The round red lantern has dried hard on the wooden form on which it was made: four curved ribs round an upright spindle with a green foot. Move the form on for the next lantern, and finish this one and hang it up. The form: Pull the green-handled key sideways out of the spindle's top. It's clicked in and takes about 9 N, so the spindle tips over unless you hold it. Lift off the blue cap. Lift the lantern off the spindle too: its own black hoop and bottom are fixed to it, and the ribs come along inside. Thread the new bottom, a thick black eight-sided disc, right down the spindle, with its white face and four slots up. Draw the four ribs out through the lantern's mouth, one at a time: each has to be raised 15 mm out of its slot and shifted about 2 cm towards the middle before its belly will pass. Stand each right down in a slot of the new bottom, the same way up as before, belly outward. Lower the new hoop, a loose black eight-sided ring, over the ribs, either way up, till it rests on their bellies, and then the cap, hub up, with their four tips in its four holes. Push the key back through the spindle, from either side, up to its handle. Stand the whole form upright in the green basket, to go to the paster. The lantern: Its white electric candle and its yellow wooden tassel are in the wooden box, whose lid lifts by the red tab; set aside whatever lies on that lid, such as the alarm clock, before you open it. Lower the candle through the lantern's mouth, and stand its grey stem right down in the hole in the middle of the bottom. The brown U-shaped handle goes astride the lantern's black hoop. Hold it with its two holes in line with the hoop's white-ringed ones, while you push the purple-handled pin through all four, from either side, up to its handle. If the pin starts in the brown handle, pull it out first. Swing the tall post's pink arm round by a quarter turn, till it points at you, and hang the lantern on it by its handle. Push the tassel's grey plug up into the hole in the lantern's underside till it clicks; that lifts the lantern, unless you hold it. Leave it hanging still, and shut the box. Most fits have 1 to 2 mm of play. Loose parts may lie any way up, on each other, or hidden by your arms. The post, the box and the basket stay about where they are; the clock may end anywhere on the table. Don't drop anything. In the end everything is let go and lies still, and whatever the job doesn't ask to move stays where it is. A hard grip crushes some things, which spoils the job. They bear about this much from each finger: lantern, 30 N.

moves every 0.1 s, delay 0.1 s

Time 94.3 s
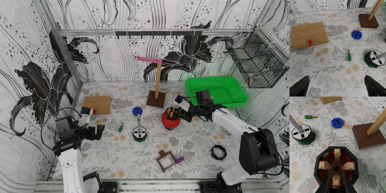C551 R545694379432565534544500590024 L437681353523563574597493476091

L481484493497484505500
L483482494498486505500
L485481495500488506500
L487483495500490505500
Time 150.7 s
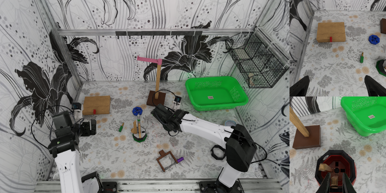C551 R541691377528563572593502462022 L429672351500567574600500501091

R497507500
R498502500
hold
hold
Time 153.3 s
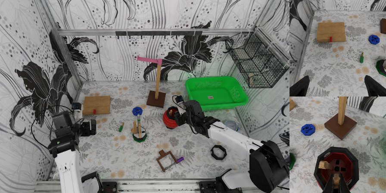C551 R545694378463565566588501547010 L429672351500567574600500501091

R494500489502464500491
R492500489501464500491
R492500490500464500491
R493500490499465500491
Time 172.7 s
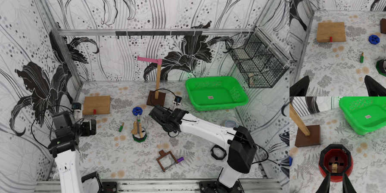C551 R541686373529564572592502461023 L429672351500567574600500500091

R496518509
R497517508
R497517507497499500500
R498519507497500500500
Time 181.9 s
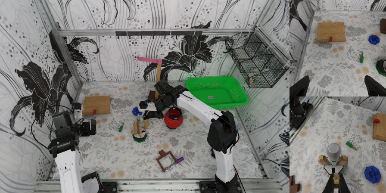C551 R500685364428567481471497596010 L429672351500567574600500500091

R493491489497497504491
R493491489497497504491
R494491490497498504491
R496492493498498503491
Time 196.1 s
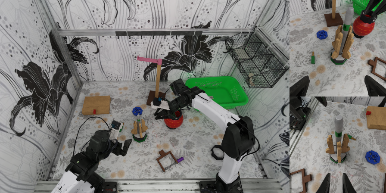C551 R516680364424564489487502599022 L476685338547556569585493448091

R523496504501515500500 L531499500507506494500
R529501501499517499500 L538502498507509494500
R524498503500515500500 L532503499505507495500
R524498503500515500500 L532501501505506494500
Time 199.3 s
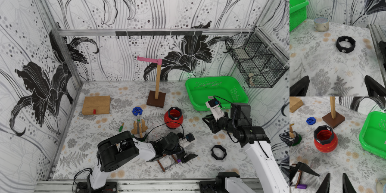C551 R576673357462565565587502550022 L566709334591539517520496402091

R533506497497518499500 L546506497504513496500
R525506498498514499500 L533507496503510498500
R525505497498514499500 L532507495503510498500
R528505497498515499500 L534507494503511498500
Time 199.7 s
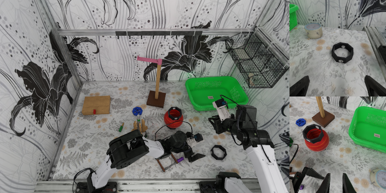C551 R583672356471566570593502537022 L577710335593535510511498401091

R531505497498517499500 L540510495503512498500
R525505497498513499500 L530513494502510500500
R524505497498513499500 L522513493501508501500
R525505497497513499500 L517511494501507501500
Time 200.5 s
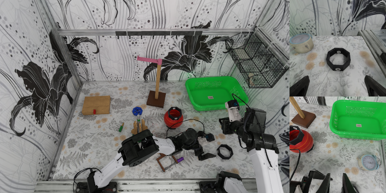C551 R597672354490567573599501513022 L593711335595530499499501400091

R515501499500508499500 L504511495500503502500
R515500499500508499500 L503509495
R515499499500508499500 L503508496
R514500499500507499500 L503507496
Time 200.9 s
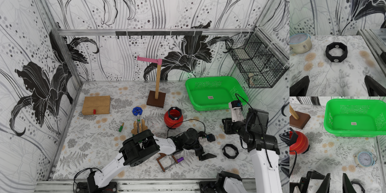C551 R600672354494567574600501506022 L594712335595531498497501400091

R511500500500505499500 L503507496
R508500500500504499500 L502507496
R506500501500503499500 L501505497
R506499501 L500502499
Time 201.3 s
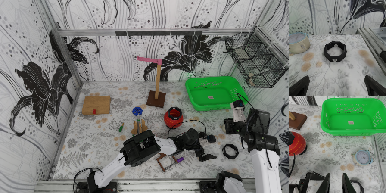C551 R602672354497568574600502503022 L594714334595532497496501400091

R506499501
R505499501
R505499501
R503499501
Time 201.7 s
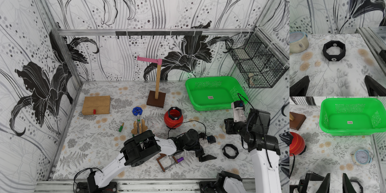C551 R603673354498568574600501501022 L594714333595532496495501400091

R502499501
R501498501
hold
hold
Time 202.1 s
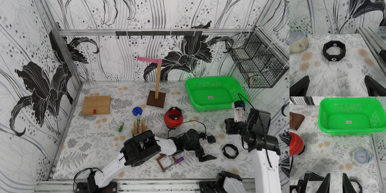C551 R603672354499567574600501500022 L594714333595532496495501400091

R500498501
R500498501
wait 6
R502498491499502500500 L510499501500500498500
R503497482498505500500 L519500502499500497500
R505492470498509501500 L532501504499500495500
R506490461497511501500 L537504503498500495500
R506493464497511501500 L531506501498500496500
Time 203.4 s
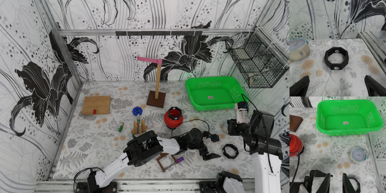C551 R605669349504566575600500495022 L602712335596527496495503400091

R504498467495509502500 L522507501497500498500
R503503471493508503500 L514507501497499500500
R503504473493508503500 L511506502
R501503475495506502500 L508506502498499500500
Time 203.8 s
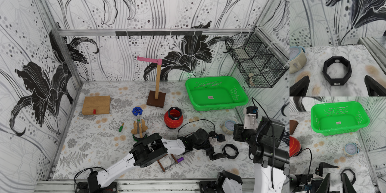C551 R607663341512564576599500485022 L610712335597522495494503400091

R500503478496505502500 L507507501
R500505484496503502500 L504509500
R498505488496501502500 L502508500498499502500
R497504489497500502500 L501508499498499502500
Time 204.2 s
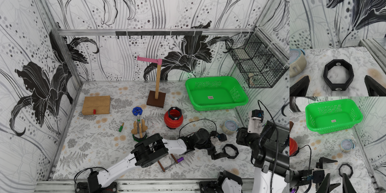C551 R609662335518565574597500477022 L612712336598521494494503400091

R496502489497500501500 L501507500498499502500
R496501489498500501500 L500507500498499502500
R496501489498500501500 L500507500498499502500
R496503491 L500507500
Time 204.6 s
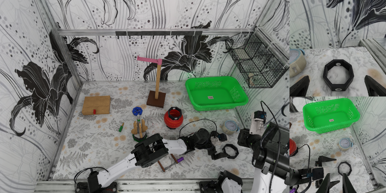C551 R610661333520565573596500473022 L612713336598521494494503400091

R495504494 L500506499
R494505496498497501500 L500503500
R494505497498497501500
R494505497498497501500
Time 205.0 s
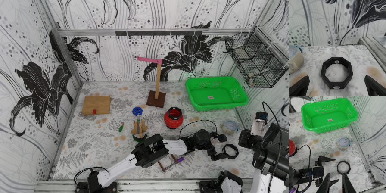C551 R610660332521565573596499472022 L612715335597522494494501400091

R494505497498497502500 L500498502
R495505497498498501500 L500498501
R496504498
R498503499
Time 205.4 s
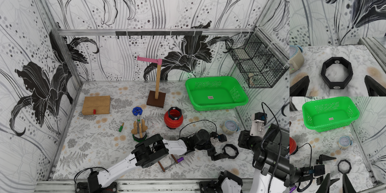C551 R609661331520566572596500474022 L612715335597522494494501400091

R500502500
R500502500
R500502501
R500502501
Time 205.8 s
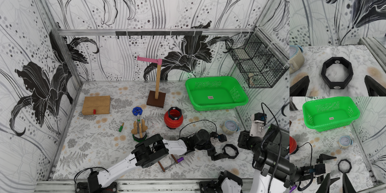C551 R609661331519566572597500474022 L612715335597523494494501400091

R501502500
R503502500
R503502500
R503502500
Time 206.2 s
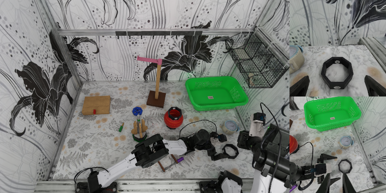C551 R609661331519566572597500475022 L612715335597523494494501400091

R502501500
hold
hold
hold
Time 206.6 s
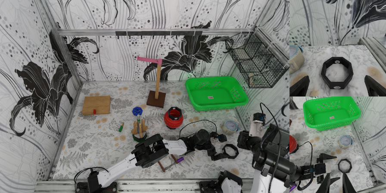C551 R609662331519567572597499475022 L612715335597523494494501400091

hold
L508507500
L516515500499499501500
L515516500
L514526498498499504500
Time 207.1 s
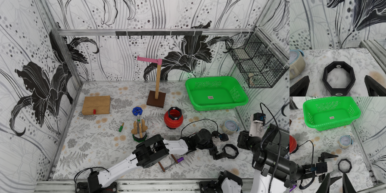C551 R609662331519567572597500475022 L615713336598520495494503400091

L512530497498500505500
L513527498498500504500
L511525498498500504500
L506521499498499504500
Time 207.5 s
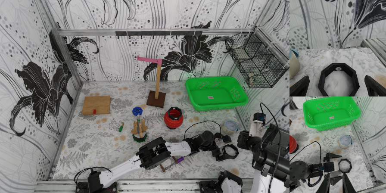C551 R609662331519567572597500475022 L620718336598521495494502400091

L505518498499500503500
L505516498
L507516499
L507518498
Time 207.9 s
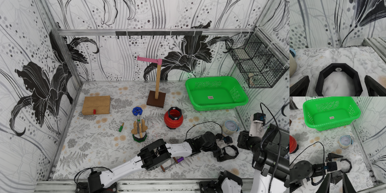C551 R609662331519567572597500475022 L622720336598521495494502400091

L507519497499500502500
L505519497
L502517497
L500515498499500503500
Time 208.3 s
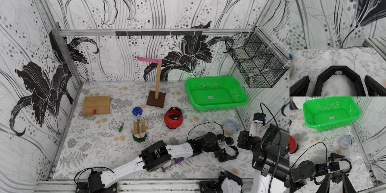C551 R609662331519567572597500475022 L624721335598520495494502400091

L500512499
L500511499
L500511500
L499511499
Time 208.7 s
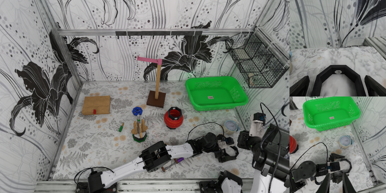C551 R609662331519567572597500475022 L624723335598521495494502400091

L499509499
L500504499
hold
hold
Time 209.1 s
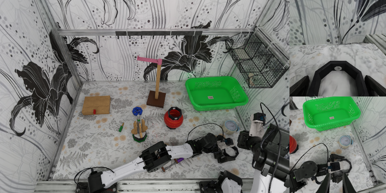C551 R609662331519567572597500475022 L624725335597523495494501400091

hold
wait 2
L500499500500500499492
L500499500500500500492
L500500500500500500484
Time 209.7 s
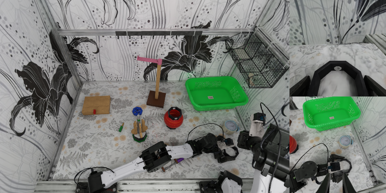C551 R609662331519567572597500475022 L624725335597523495494501400084

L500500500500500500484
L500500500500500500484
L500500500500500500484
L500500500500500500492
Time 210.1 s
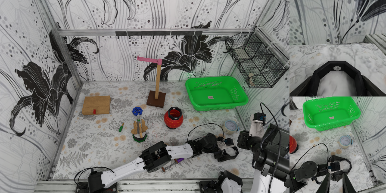C551 R609662331519567572597500475022 L624725335597523495494501400076

L500500500500500500492
L498489502499500500492
L497479504
L490464516500499501490
L483450526
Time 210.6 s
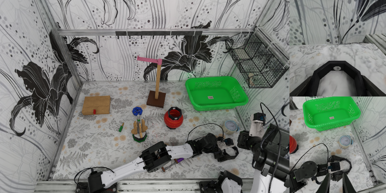C551 R609662331519567572597500475022 L624725335597523495494501400075

L473437538501498501490
L478440534502498498490
L474435537503498496490
L469436533503500496490
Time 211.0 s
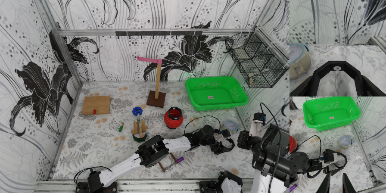C551 R609662331519567572597500475022 L617714347597526500500500400075

L460438532502501498490
L454433532503501498490
L466441524503501497490
L464441522504501496490
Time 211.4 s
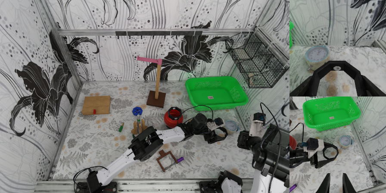C551 R609662331519567572597500475022 L605703359596528503503499400075

L459445517503501497490
L447449517502501499490
L448446514503501498490
L450444515504500497490
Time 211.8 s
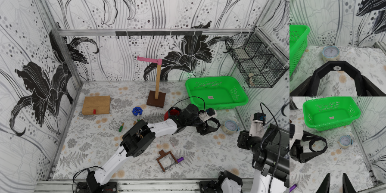C551 R609662331519567572597500475022 L593694365596529505505499400075

L454448512504501497490
L469462502503503498490
L468468498502503498490
L463471497502502499490
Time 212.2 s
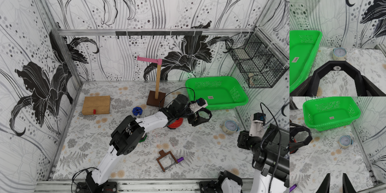C551 R609662331519567572597500475022 L583684370596527508508501400075

L455468498
L464464501503501497490
L462460499504501496490
L460465494503501497490
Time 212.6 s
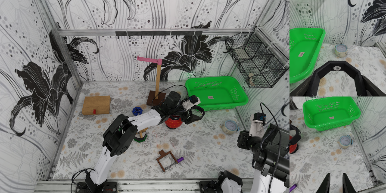C551 R609662331519567572597500475022 L572680373595528510510500401075

L454469492502501498490
L464470494503502497490
L462471494503501497490
L460473491503501498490
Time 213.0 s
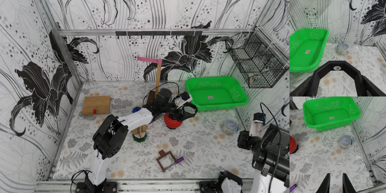C551 R609662331519567572597500475022 L562676373595528512512500401075

L453476489
L463474491503501498490
L462473491503501498490
L460477489502501498490
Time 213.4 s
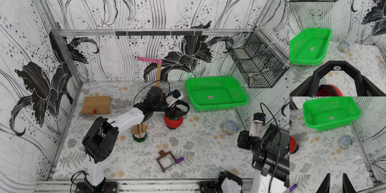C551 R609662331519567572597500475022 L550671374595528515515501401075

L453480488501501499490
L462481490
L462479489502501498490
L461481486502501498490
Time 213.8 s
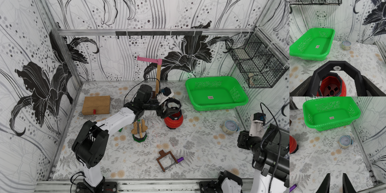C551 R609662331519567572597500475022 L539668374594528518518500402075

L454482485501500499490
L463482488
L464482486502500498490
L462486482501501498490
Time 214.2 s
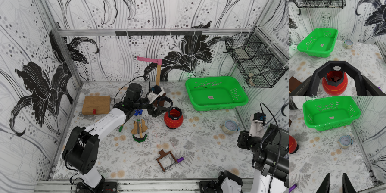C551 R609662331519567572597500475022 L527664374594527522522501403075

L455488479500500499490
L464487483
L466486479502501498490
L465490476501501498490
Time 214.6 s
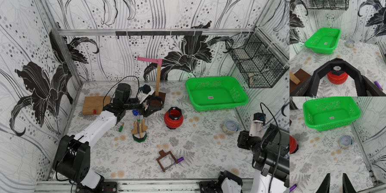C551 R609662331519567572597500475022 L516660373593526526527501404075

L458493473500500498490
L466492478
L472494476501501498490
L476499475501501499490
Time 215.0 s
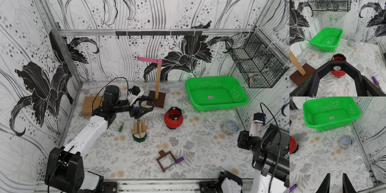C551 R609662331519567572597500475022 L504658369592524530531501405075

L475502474500501499490
L476500477501500499490
L481498479
L488500481501502498490
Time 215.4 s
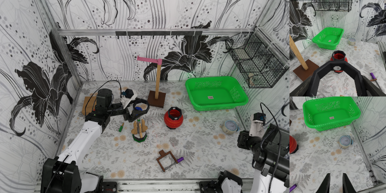C551 R609662331519567572597500475022 L497658365591524533534501406075

L493504484501503499490
L496507485500503499490
L496506487501503499490
L496506488502502498490
